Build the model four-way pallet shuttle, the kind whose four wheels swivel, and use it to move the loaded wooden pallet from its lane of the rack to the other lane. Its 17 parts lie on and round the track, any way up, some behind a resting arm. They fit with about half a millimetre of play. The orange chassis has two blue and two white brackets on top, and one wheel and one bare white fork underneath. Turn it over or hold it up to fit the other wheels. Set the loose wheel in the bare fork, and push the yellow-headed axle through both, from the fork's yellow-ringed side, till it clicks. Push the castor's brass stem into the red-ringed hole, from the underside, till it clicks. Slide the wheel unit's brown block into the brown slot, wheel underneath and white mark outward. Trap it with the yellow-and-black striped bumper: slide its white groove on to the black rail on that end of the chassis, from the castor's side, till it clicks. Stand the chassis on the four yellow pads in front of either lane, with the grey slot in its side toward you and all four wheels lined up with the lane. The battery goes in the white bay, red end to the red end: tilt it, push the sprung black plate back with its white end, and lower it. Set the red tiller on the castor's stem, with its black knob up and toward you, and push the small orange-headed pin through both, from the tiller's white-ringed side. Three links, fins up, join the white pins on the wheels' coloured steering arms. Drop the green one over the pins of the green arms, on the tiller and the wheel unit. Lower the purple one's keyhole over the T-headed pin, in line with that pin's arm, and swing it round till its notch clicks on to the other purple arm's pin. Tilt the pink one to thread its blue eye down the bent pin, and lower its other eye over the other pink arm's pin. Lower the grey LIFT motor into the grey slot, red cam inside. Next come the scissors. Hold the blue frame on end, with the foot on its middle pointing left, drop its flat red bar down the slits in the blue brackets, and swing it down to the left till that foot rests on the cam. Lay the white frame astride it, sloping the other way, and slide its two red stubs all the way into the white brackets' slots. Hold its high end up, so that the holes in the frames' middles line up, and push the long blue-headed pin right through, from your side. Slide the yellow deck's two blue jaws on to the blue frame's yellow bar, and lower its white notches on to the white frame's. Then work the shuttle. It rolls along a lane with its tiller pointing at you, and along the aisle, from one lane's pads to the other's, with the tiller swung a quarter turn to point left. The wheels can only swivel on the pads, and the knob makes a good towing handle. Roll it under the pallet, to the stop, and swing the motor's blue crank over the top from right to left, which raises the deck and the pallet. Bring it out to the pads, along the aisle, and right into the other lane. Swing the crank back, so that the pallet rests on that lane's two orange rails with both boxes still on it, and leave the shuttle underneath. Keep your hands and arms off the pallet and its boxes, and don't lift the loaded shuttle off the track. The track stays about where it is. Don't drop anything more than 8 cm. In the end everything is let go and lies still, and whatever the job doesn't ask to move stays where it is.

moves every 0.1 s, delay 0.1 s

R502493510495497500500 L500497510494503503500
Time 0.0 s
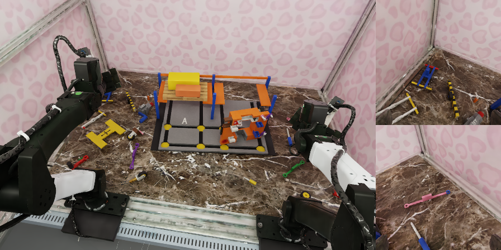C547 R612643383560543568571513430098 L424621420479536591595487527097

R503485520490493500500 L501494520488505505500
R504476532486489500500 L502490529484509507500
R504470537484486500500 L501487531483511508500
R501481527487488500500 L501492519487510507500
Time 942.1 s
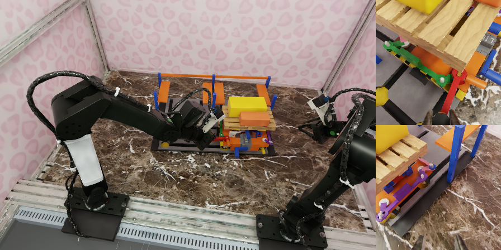C547 R604653390450559564579500561030 L526663388564565540552502414017

L496501492
L497500494
L498500498
hold
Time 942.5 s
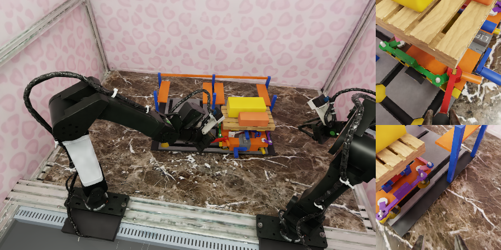C547 R604653390450559564579500561030 L526663386565565540551502414017

hold
L500500496
L501500493
L502500491
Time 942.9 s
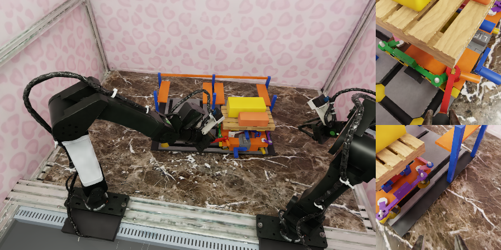C547 R604653390450559564579500561030 L526663385565565539551501414017

L503500492
L503500493500498500500
L504500493
L503500494
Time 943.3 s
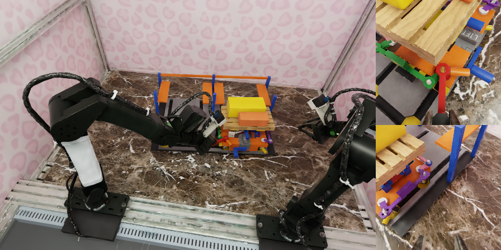C547 R604653390450559564579500561030 L527663382565565539550501414016

L502500497
hold
hold
hold
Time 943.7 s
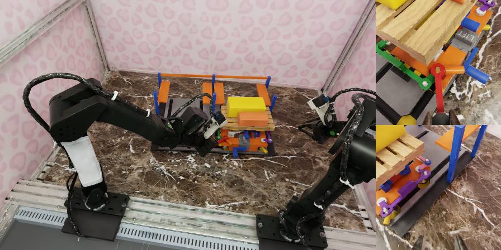C547 R604653390450559564579500561030 L527663381565565539551501414016

L504500496
L506500494
L508500492
L506500495
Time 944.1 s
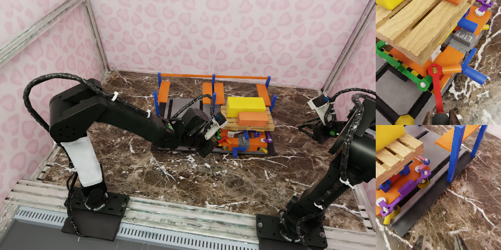C547 R604653390450559564579500561030 L528663380565565540552501414016

L508500496
L510500495
L512500493
L512500493
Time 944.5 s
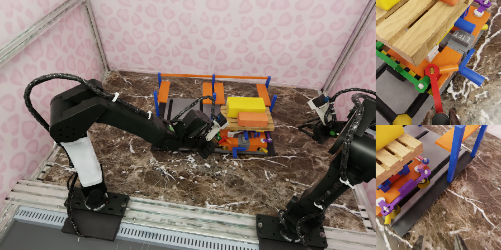C547 R604653390450559564579500561030 L528663379564565541553502415016

L511500495
L509500496
L508500497
L508500497
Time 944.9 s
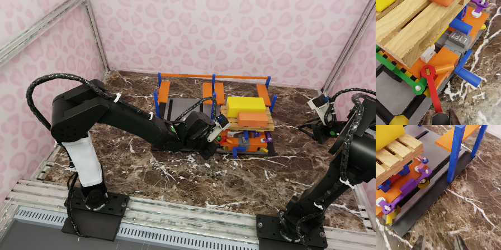C547 R604653390450559564579500561030 L529663378564565542553502415016

L508500497
L508500497
L507500497
L504500498
L502500499
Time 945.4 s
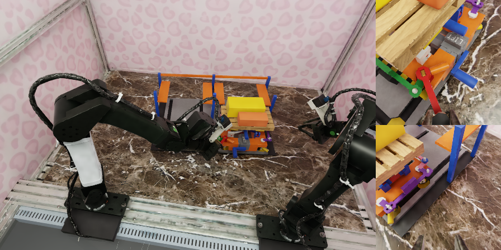C547 R604653390450559564579500561030 L531663377564565541552502415016

hold
hold
L504500498
L507500497
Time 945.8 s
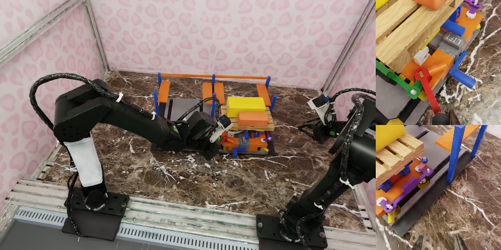C547 R604653390450559564579500561030 L531663377564565540552502414016

L509500496
L505500498
L504500499
L504500499
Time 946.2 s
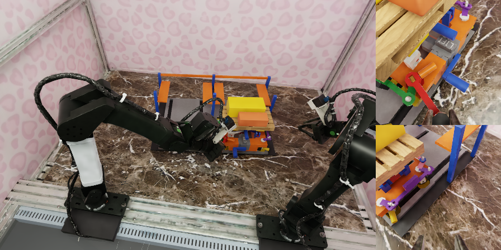C547 R604653390450559564579500561030 L534663376565565539550501414016

L507500498
L506500499
L504500500
hold
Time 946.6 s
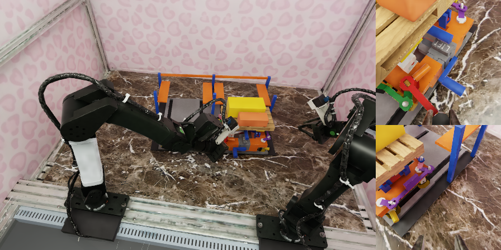C547 R604653390450559564579500561030 L536663375565565539550501414016

hold
hold
hold
L503500500
L507500500
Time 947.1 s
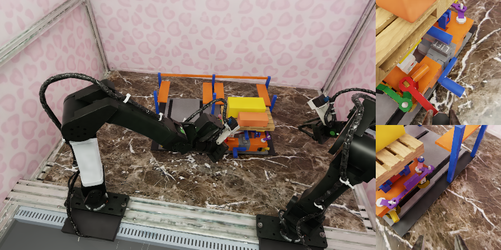C547 R604653390450559564579500561030 L536663375565565539551501414016

L509500500
L509500500
L508500501
L508500501
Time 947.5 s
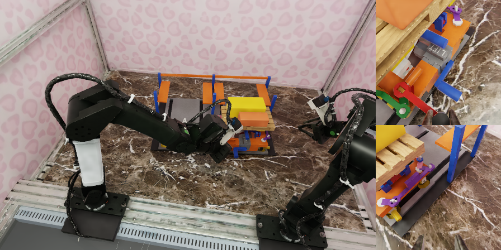C547 R604653390450559564579500561030 L539663374565565540551502414016

L507500502
L505500501
L503500501
L502500501
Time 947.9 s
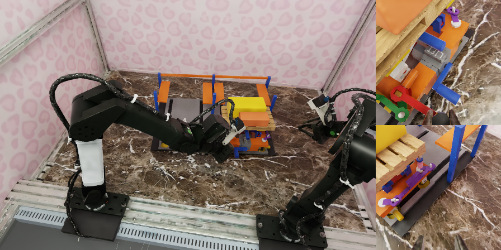C547 R604653390450559564579500561030 L541663374564566540551502414016

L502499502
L502500502
L502500501
L502500501
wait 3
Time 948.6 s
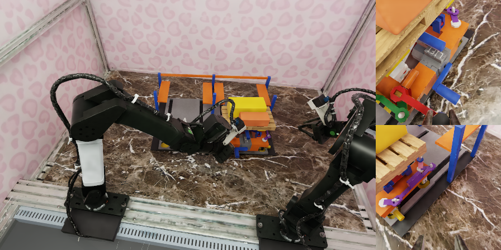C547 R604653390450559564579500561030 L541663374564565540551502414016

hold
hold
hold
hold
